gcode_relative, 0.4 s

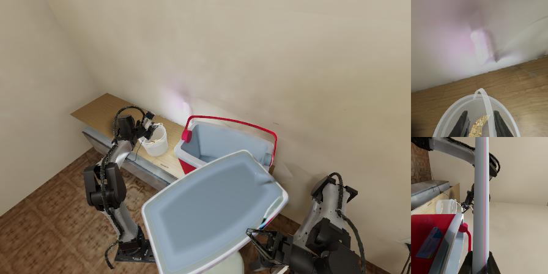R 5 -106 366, 43 90 0, -6 3 100, 15. L 555 326 239, 84 -39 -37, -51 -79 -33, 27. Camera -100 -1 871, 67 4 -74, 4 -100 -2

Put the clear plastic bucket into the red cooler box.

T1 G91 G1 X-26.4 Y0.4 Z-6.1 A-0.2 B0.1 C7.5 S0.0
T2 G91 G1 X15.8 Y21.4 Z10.9 A-8.4 B2.1 C1.0 S21.1
